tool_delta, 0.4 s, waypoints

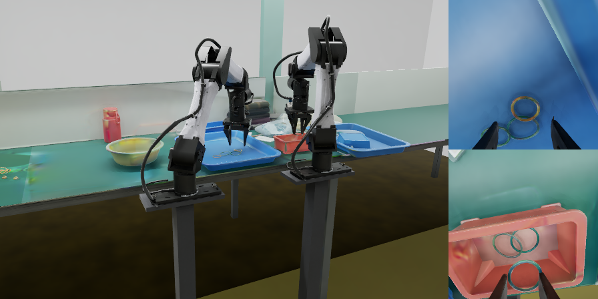R 286 381 1442, 0 100 5, 98 -1 21, 28. L 50 418 1409, 3 100 3, 98 -3 -20, 50. Camera 455, 0 30 95, 100 0 0

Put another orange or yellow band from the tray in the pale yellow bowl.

R511502491501503495496 L506503494502501498501
